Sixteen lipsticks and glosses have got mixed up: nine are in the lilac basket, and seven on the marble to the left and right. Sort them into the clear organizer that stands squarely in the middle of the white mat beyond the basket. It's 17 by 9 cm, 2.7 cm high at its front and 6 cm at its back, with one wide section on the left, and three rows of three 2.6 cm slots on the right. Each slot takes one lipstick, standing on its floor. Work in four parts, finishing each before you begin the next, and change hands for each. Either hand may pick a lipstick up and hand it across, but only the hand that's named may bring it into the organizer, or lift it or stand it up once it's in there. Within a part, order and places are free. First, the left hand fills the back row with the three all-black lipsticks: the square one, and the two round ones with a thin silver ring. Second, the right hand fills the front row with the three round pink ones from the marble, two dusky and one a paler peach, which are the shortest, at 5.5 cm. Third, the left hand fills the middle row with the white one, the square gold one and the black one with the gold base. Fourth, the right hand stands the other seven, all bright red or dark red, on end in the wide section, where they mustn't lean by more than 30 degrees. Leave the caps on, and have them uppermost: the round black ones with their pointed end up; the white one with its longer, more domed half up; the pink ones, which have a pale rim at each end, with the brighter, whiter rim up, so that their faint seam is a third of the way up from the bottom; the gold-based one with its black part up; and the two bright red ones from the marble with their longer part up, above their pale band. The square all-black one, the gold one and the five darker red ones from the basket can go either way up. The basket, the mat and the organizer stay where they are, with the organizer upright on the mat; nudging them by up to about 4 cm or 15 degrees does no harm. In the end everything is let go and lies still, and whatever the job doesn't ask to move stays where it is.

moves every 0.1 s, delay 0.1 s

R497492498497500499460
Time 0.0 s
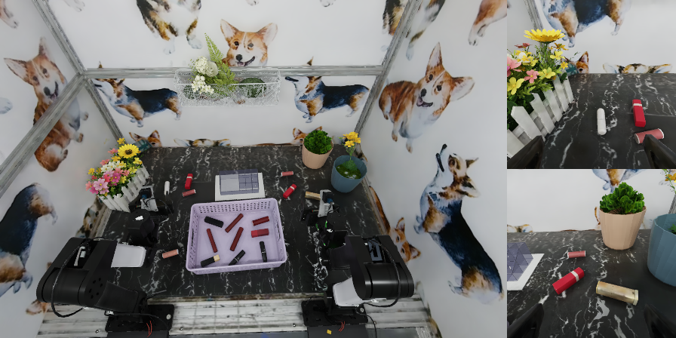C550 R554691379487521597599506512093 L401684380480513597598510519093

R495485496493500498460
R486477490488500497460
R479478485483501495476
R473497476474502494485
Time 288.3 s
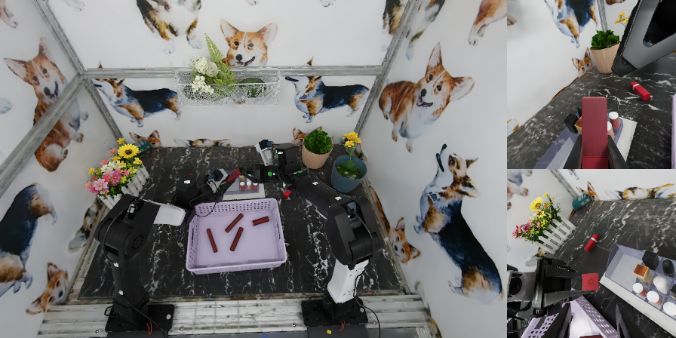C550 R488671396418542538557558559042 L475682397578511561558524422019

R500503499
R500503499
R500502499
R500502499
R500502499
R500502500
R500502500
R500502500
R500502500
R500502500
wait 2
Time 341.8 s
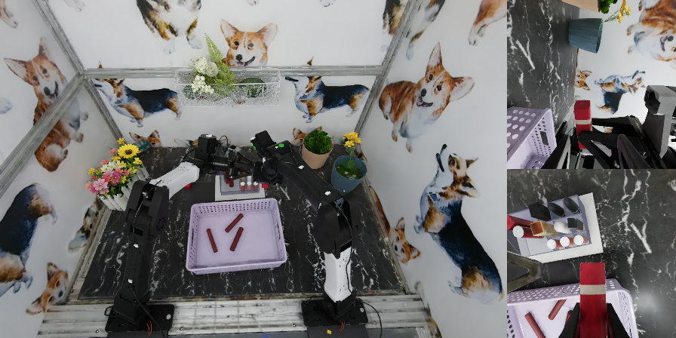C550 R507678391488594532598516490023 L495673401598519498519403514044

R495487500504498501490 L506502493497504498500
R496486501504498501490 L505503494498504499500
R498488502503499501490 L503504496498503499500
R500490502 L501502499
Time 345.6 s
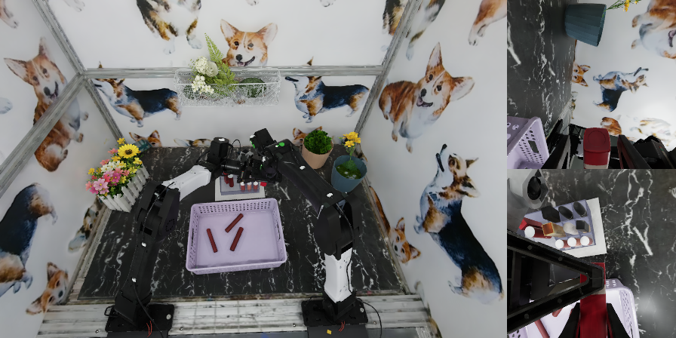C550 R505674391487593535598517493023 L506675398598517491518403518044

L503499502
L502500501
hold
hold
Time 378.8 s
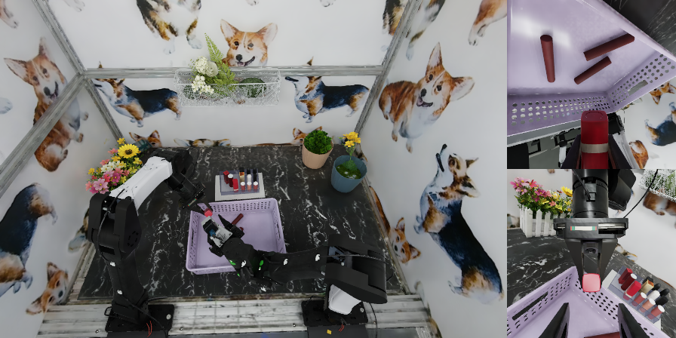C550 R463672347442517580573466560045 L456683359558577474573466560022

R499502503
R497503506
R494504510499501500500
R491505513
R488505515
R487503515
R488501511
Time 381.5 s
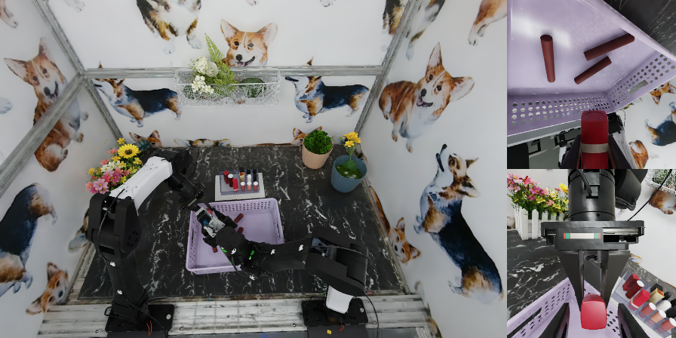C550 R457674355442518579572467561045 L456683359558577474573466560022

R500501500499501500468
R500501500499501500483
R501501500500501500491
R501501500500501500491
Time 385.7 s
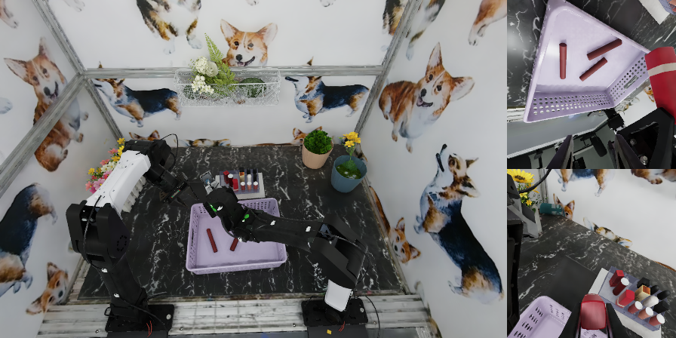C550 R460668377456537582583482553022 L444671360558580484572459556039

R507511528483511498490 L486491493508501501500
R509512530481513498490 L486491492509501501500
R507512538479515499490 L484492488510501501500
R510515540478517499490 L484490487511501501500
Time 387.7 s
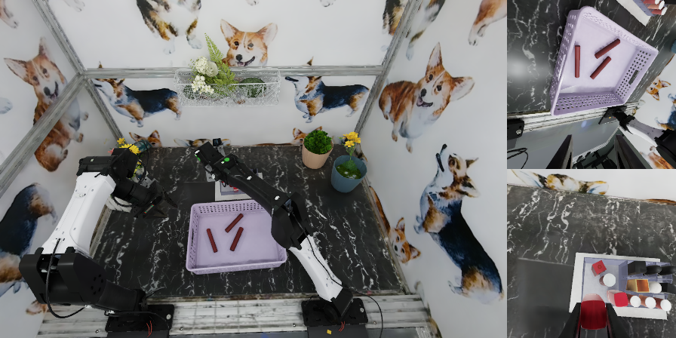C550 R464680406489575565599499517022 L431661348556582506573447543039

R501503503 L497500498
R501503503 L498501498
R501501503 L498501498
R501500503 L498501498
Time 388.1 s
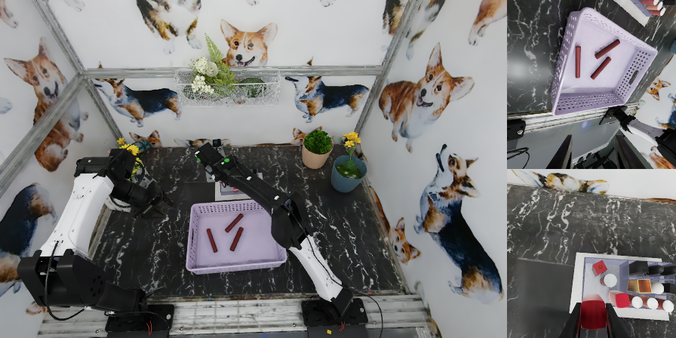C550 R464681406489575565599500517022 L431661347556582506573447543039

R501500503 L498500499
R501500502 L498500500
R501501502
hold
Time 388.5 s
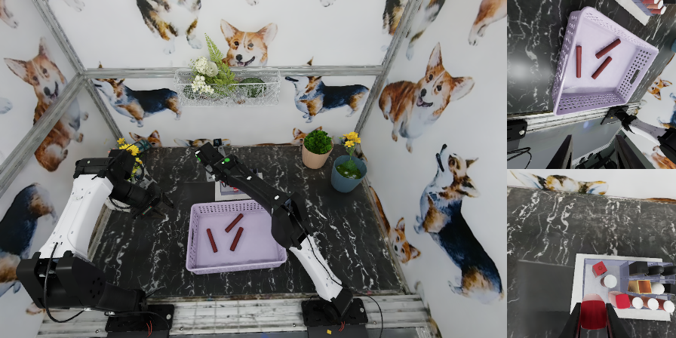C550 R464681407489575566599501516022 L430661347556583506574447541039

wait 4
R500502500
R500503500
R500505501
R500507500
R500509500
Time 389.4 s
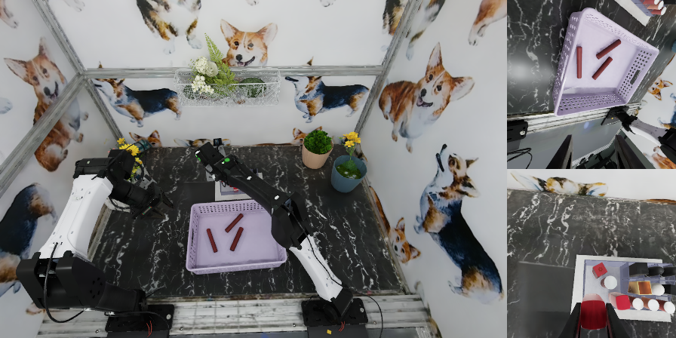C550 R464681407489574566599501516022 L430661347556583507574447541039

R501510499
R500508499
R500508500
R500507500
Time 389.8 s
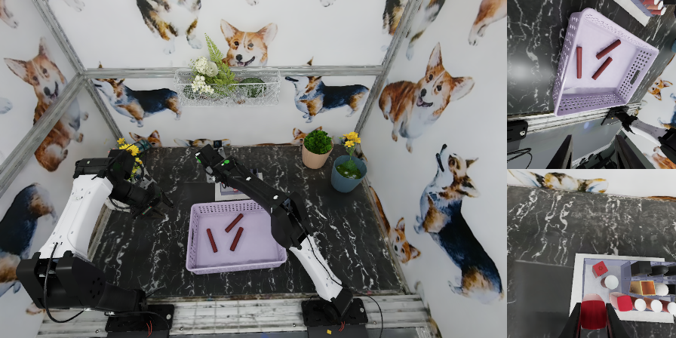C550 R464683407489575566599500516022 L430661347556583507574447541039

R500507500
R501507499
R501507499
R500504500
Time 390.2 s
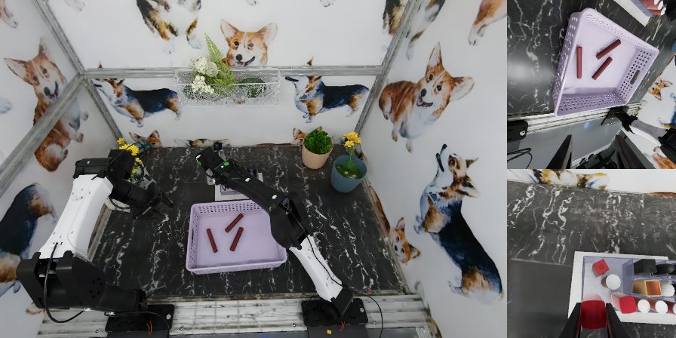C550 R464687407490575565599500516022 L430661347556583507574447541039

R500502500
R500501500
R501502499
R500499500
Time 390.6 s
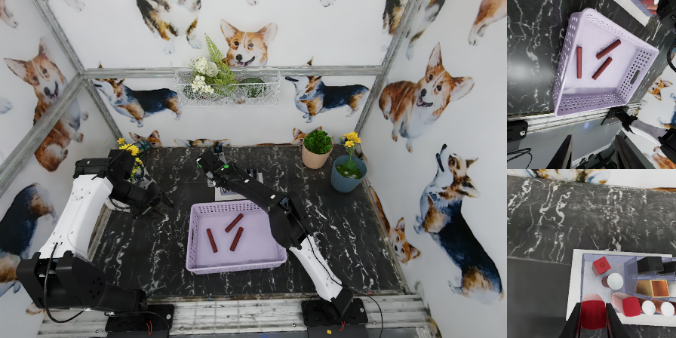C550 R464691407490575565599499516022 L430661347556583507574447541039

R499498500
R500498500
R501501499
R500501499
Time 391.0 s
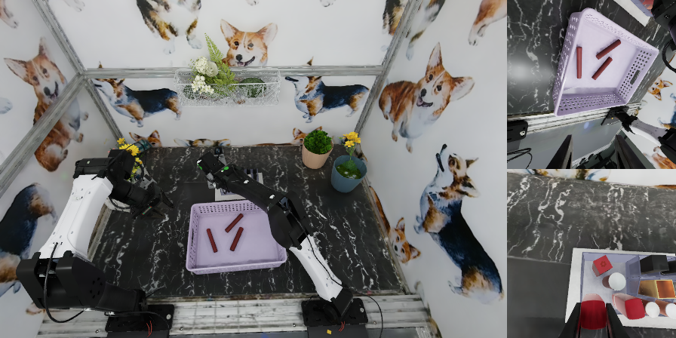C550 R464693407490575565599500516022 L430661347556583507574447541039

R500500500
R500500500
R500501500
R501502499
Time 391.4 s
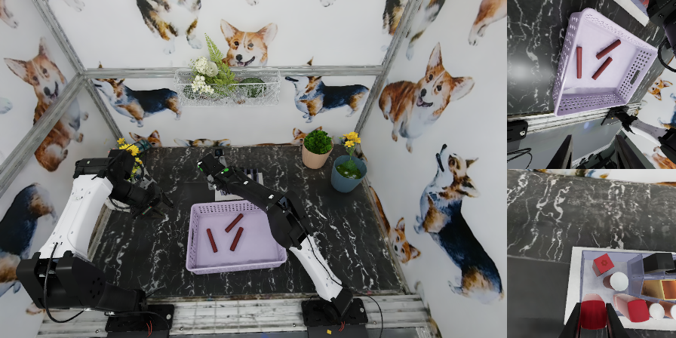C550 R464695407490575565599500516022 L430661347556583507574447541039

R500502499
R500502499
R499500499
R499502498
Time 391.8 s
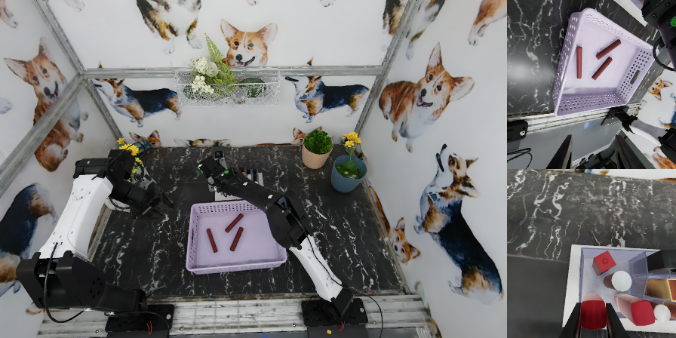C550 R464697407490575565599500516022 L430661347556583507574447541039

R499502498
R499502498
R498502497
R498502497
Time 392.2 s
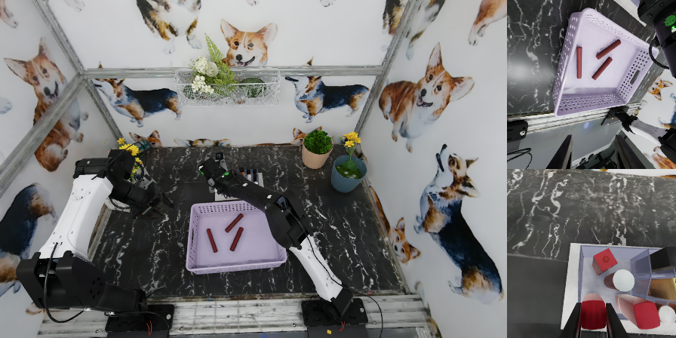C550 R464699407490575565599500515022 L430661347556583507574447541039

R498503497
R499503497
R499502497
R499502497
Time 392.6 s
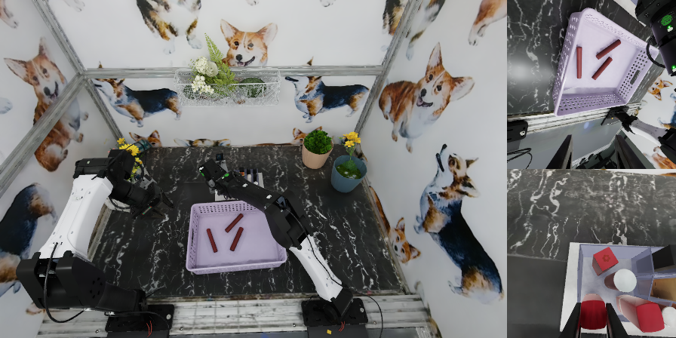C550 R464701407490575566599500515022 L430661347556583507574447541039

R498501497
R498500498
R499500497
R499500497
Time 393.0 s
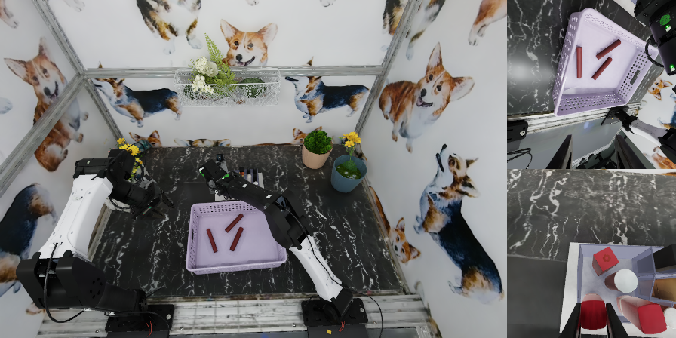C550 R464701407490574566599500515022 L430661347556583507574447541039

R499500497
R499500497
R499500497
R499500497
R499500497
R499499497
R499500497
R500500497
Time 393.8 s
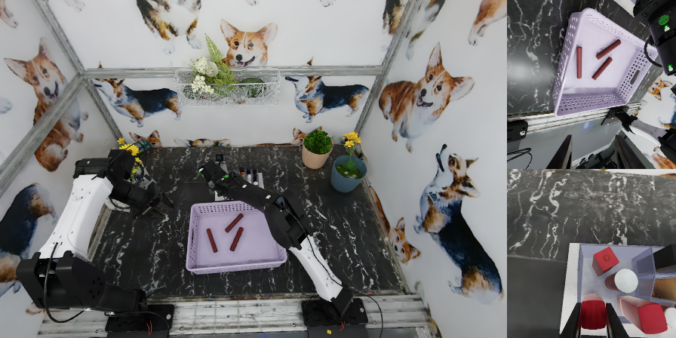C550 R464701407490574567599500514022 L430661347556583507574447541039

R500500497
R500500497
R500500498
R500500498
R500500498
R500500498
R500500498
R500500498
R500500498
hold
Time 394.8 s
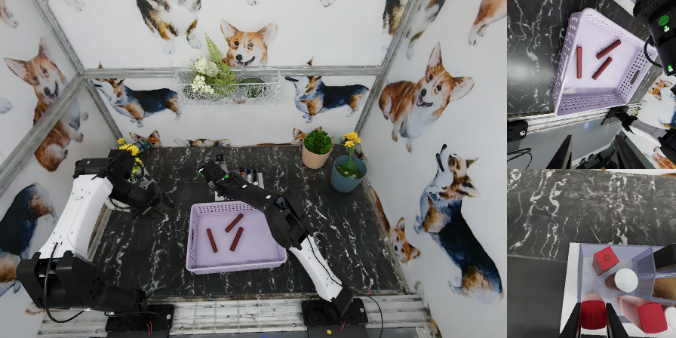C550 R464701407490574567599500515022 L430661347556583507574447541039

hold
hold
hold
hold
R500500500501500500519
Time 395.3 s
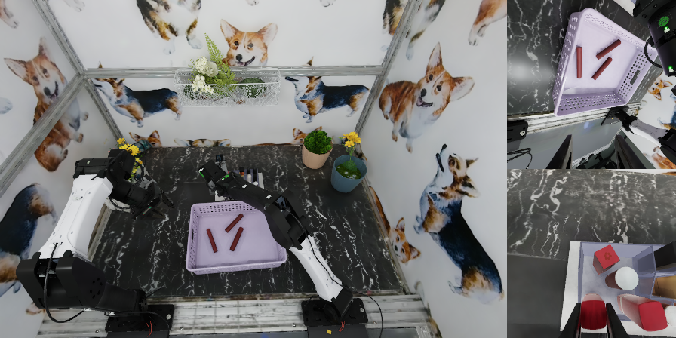C550 R464701407490574566599500515022 L430661347556583507574447541039

R500500500501500500519
R500499501501500500514
R498493504
R498491506503501502500
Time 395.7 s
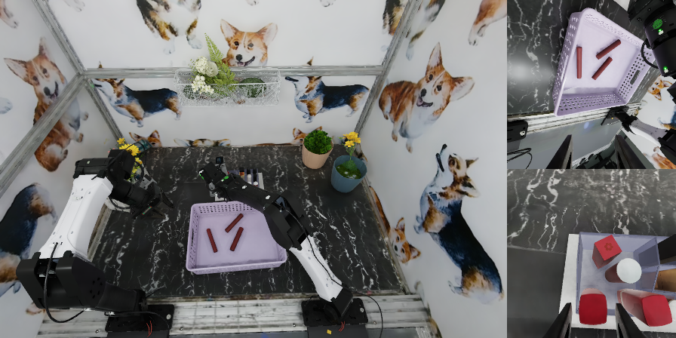C550 R464703405491576564599499516040 L430661347556583507574447541039

R498491506503501502500
R498492506503501502500
R498492506503501502500
R499490506503501502500
R501490506
R502489505
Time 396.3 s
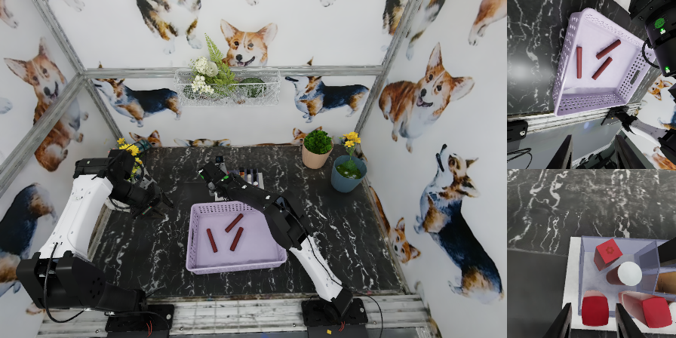C550 R464702405490575565599500516040 L430661347556583507574447541039

R502488504
R502483503 L507506499501503502518
R503480501 L514511497502506505518
R507475500 L522520496505510508510
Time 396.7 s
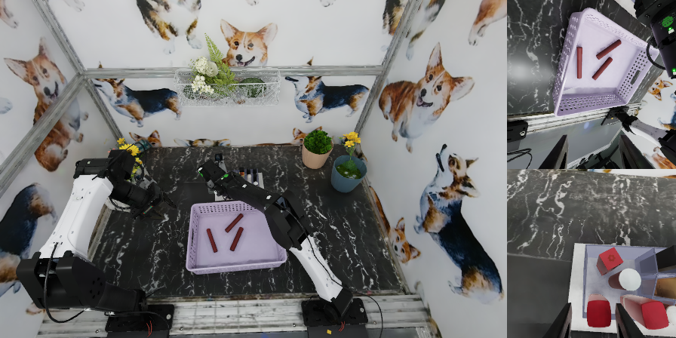C550 R463699407488574567599502516040 L431662347555583506575447541052

R510471500499502498500 L527523497508513511500
R520469502499504498500 L526525500509513512500
R530469505498507497500 L525524504510512512500
R537473506497508496500 L521523506510510512500
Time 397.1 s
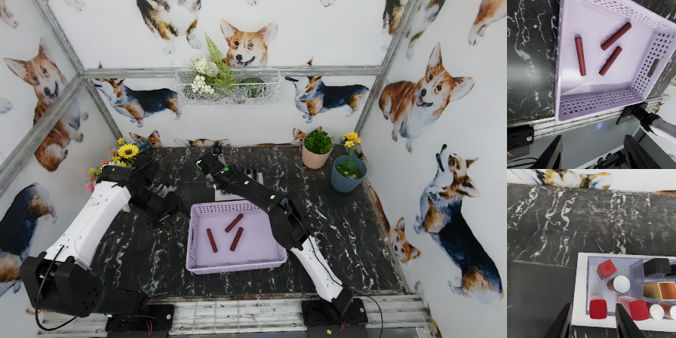C550 R463689407488573568599503515040 L440670343548587500584453527057

R543478508497509496500 L521522507510510511500
R547483507497509496500 L521523507510510512500
R545488506497509496500 L521522507510509511500
R546492507497509497500 L522525506509510511500
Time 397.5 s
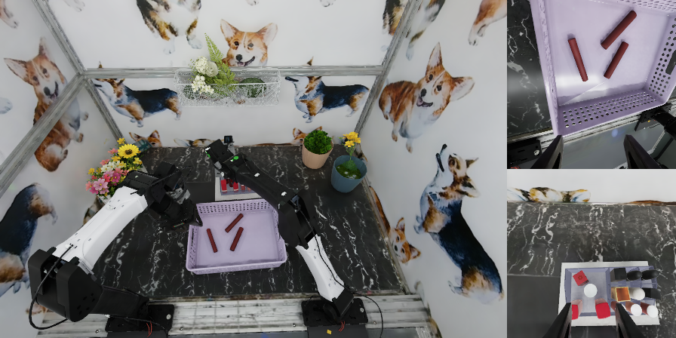C550 R474679411493572569600503507040 L448677342539592500591461512057

R547497507497509496500 L523527507509510512500
R546501507496508496500 L522526507508510511500
R546501507496508496500 L525528506509511512500
R545501507496508497500 L528530506510512513500
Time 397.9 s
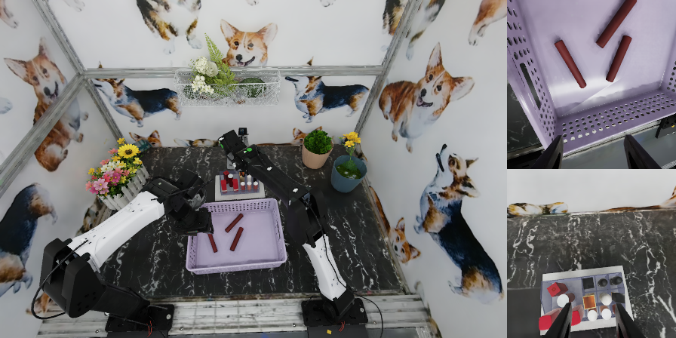C550 R487674416499572569600503498040 L456684340530595501595470498057

R535503503496506497500 L523525506509510511500
R528503501496505497500 L524526506509510511500
R523504500496503497500 L522524506510509511500
R519505499496503497500 L521523506509509510500
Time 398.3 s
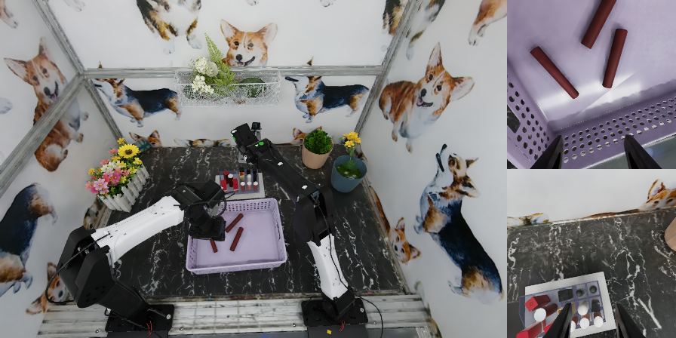C550 R498671419504572569600503491040 L464692339520598503597480483057

R514504498497502498500 L521521505508509509500
R510503497497501498500 L517517507508507508500
R507503497498500498500 L516513508508506507500
R506504496497500498500 L516509508508506505500
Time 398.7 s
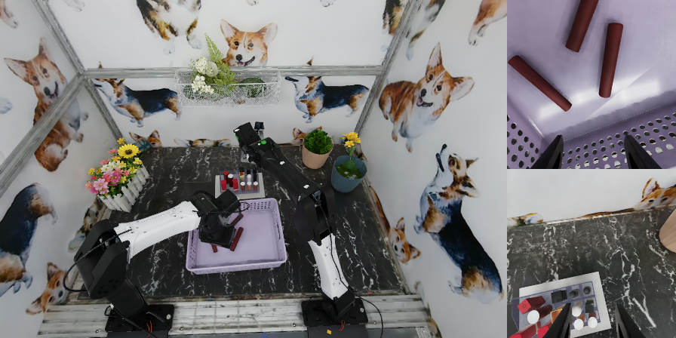C550 R500671419506573568599502489040 L469699338511599505596490474057

R505505497497500498500 L513504509507504503500
R505506497497500498500 L512503509506504503500
R504505498 L511503508506504503500
R503504498 L512505507505504503500
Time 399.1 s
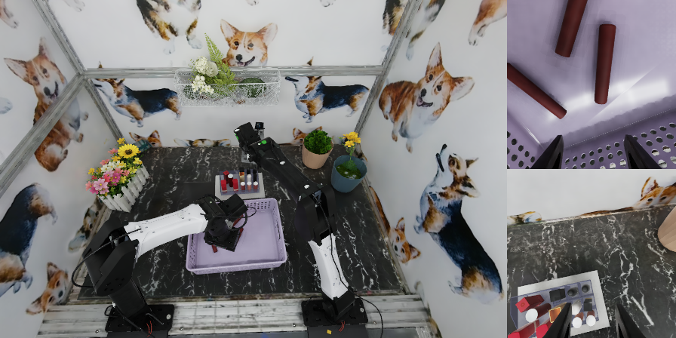C550 R501671419506574567599501489040 L472701338508599508595494470057

R502503499 L512505506505505503500
R501502499 L512505506505505504500
R500502499 L510503507505504503500
L508501507505503502500
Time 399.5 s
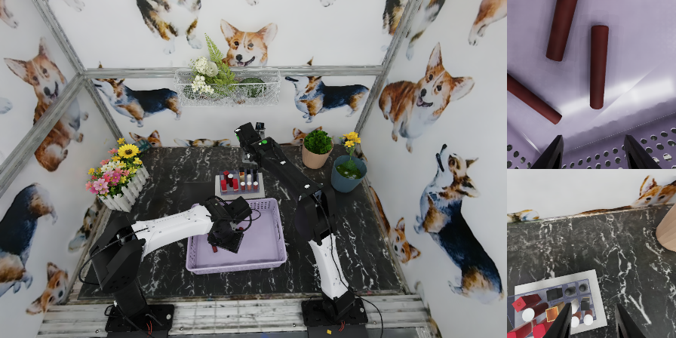C550 R501672418507574567599500489040 L474703338506599509594497467057

L506500507504502501500
L505499507504502501500
L505499506504502501500
L505500506504502501500
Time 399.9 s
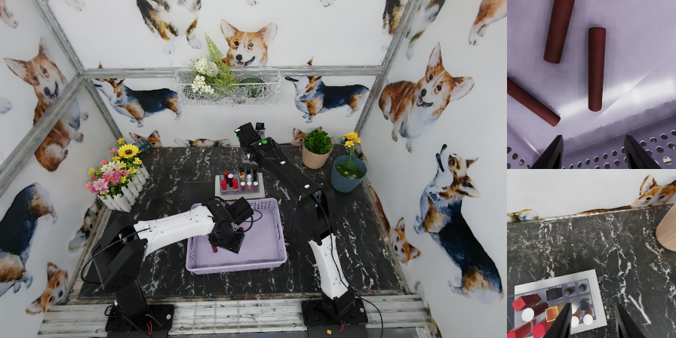C550 R501672418507574567599500489040 L474704338506599510594498466057

L505500505503502501500
L503500503
L501500502
hold
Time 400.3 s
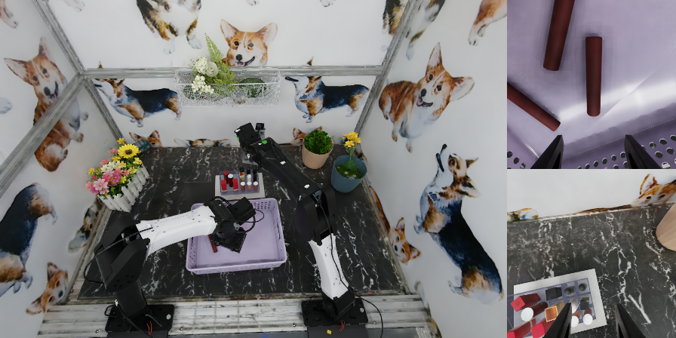C550 R501672418507575566599500489040 L475704340505599512594500465057

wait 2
L500504501
L500508502
L500515503
L499521502
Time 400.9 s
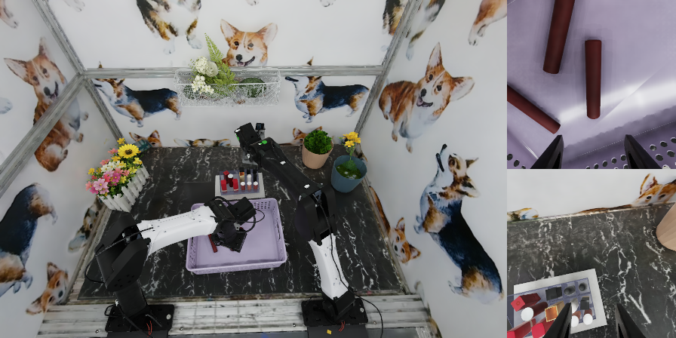C550 R501672418507575566599500489040 L476704341505599513593500464057

L497524501
L496524500
L496518500
L497516499
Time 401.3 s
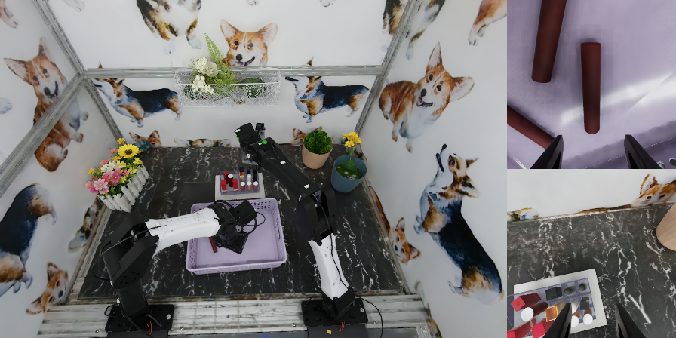C550 R501672418507575566599500489040 L477710341505599513593500463057

L497515499
L496515498
L495515498
L495515498
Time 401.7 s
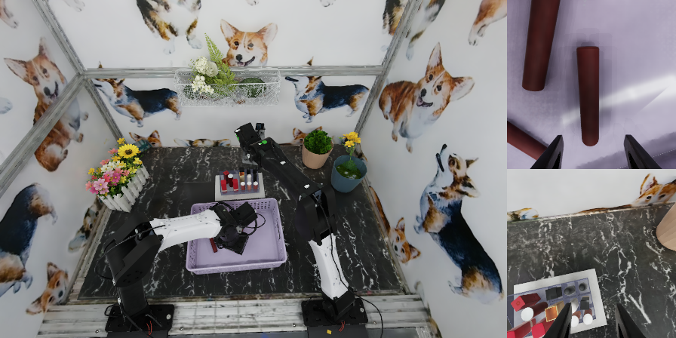C550 R501672418507575566599500489040 L477713342506599514593500463057

L495512498
L494512497
L494511497
L493510497
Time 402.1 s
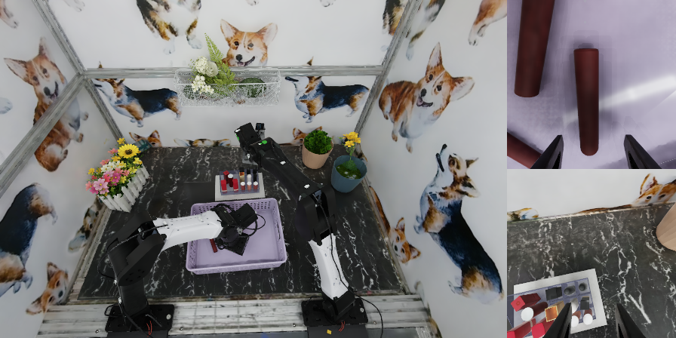C550 R501672418507575566599500489040 L478715342506599514593499463057

L494510497
L493509496
L493508496
L492507496498499502500
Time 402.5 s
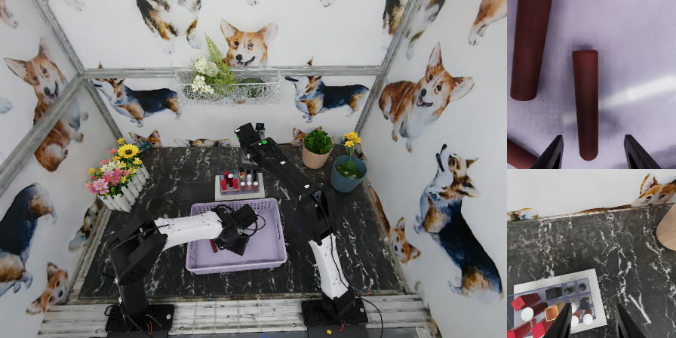C550 R501672418507575566599500489040 L478715342506599514593499463057

L493507496
L493507496
L494506497
L496504498
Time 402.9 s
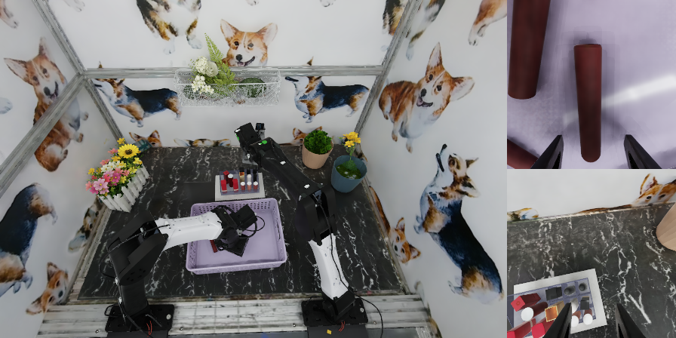C550 R501672418507575566599500489040 L477717341505599513593500463057

L498501500
hold
L499500500500499499460
L499500500500499499460
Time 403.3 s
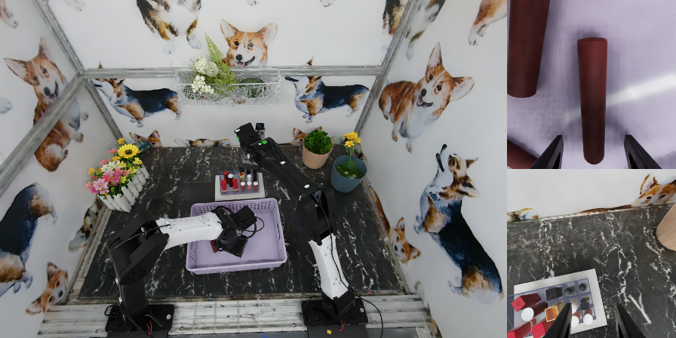C550 R501672418507574566599500489040 L476717341505599513593500463057

L500499500500499499472
L501498500500500499491
L501498500500499499492
L501498500500499499493
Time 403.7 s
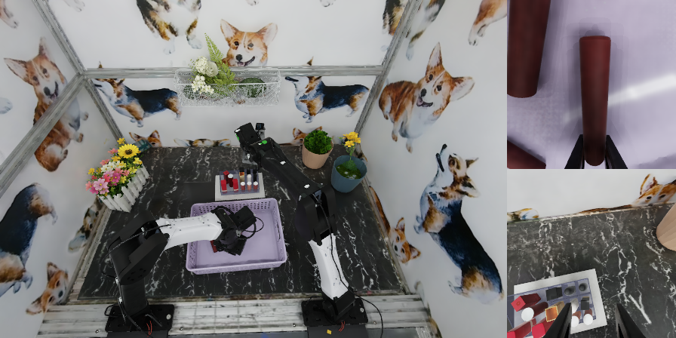C550 R501672418507574566599500489040 L476718341504599513593501463018

L501498500
hold
hold
hold
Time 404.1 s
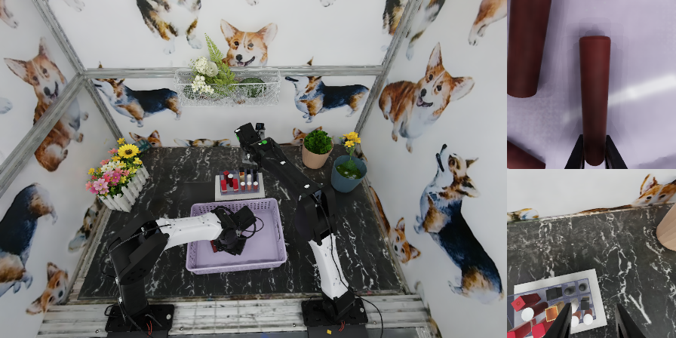C550 R501672418507574566599500489040 L476718341505599513593500464018

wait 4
R499500496500497501500 L500495500
R497500492499494503500 L500492499
R494499485498489505500 L500483499
R491495483498486507500 L501475499
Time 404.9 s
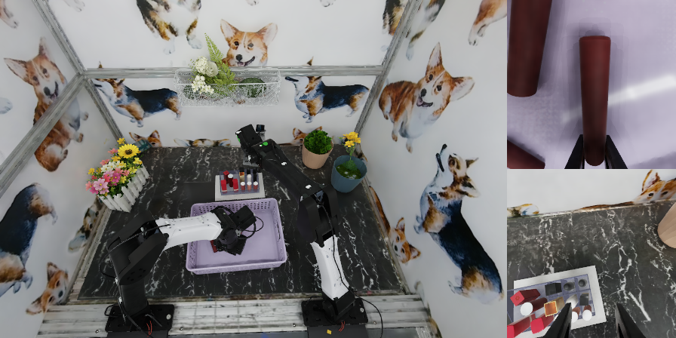C550 R501673416504576565600501492040 L476717341505599512594500465018

R489495480498482509500 L502470503506502496490
R487496479498480510500 L504468508512502492490
R485498478497478511500 L503470513517503489490
R483498478497477511500 L502475517520504488490
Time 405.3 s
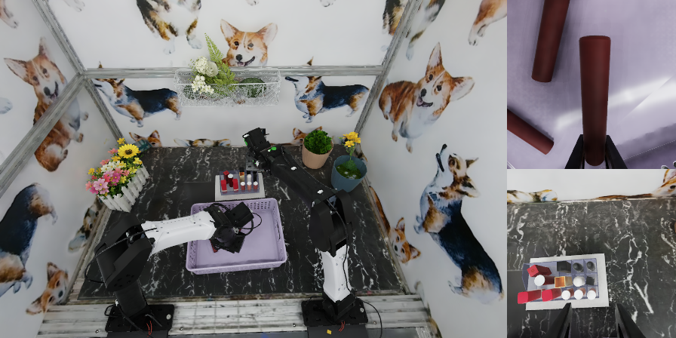C550 R500672408489577562599509507040 L476709341510598517593496465017

R482498477497477511500 L505479522523504488490
R482499476497477511500 L508480527524504487490
R482499475497476511500 L510479532526504486490
R483498474497476511500 L511478535527504485490
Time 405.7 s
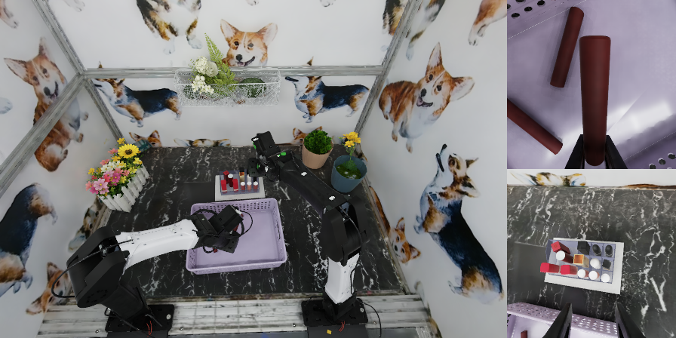C550 R497671400469578555595520525040 L474704344522592533592492461017

R483498473497476511500 L512477537528504485490
R483498472497476511500 L513476538528504484490
R483498471497476512500 L514475539529503483490
R483499471496476512500 L515473539529503483490
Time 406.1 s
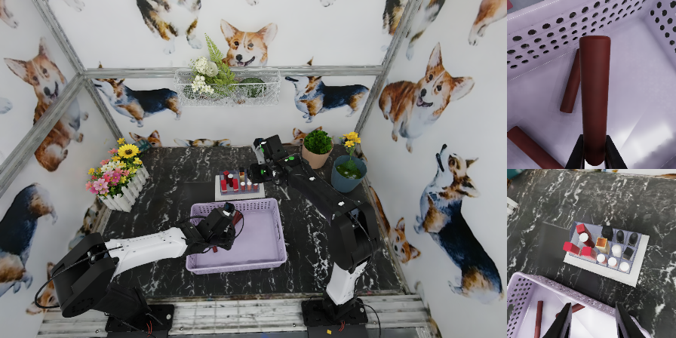C550 R495671392451576544585530543040 L474703350534580549590488457017

R484498471496476511500 L515471538529503483490
R485498474497478511500 L516468536528504483490
R487499476497481509500 L515470531525503485490
R490500479497484508500 L515473525521504487490
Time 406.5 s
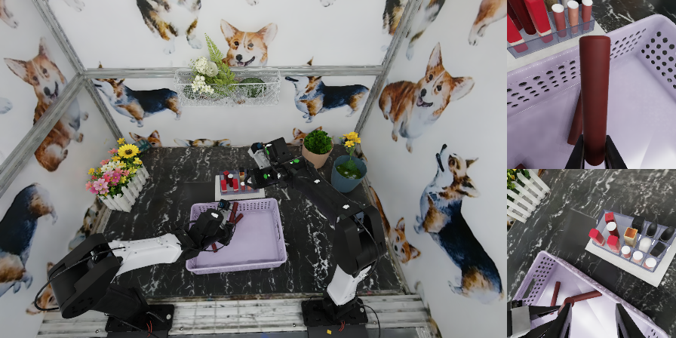C550 R491670384437571531572539557040 L475700359544563564588486454017

R491500482497486507500 L514477521518504490490
R493501483497487506500 L511481517516503491490
R494501485497489505500 L510483515514503493490
R494502485497489504500 L509485513513503493490
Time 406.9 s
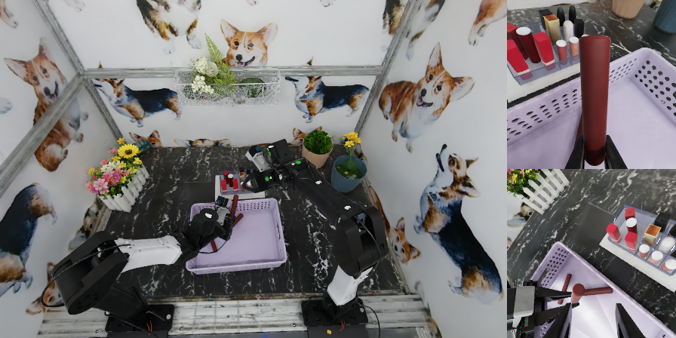C550 R489669380430567523563544564040 L476697363549551571586485451017

R495502484496490504500 L508485513513503493490
R496503484496490504500 L507486512512502493490
R498503487496493503500 L507488509510502495490
R499504490496495502500 L508488507508502496490
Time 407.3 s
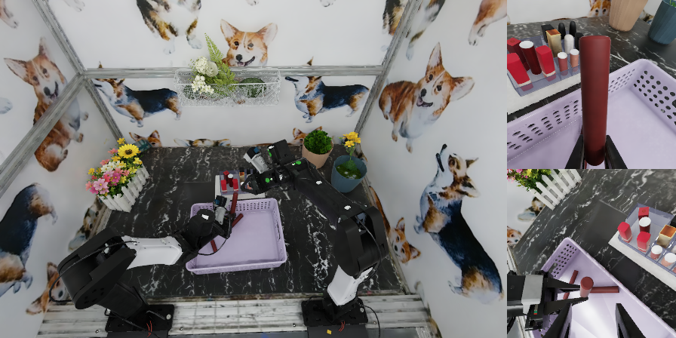C550 R488669378426565517557546568040 L476695366552543574585485449017

R499503493497496501500 L507489506507502497490
R499503494497497501500 L506492505506502498490
R499504494497497501500 L505494504505502499490
R499503494497497501500 L504495503505502499490
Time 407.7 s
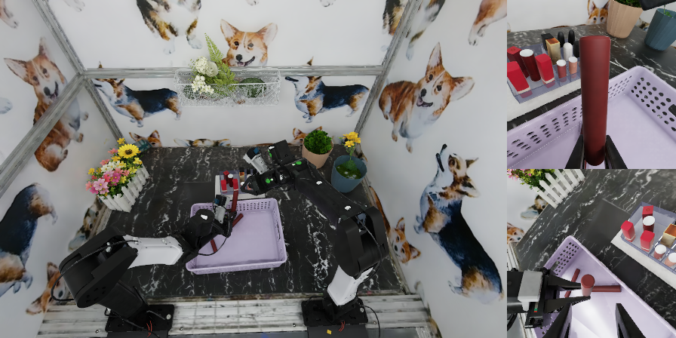C550 R488669377425565516555547569040 L477694367554540575584485448017

R500504495497498501500 L504495503504501499490
R500504497497498500500 L502496502
R500503498 L501497501
R500503500
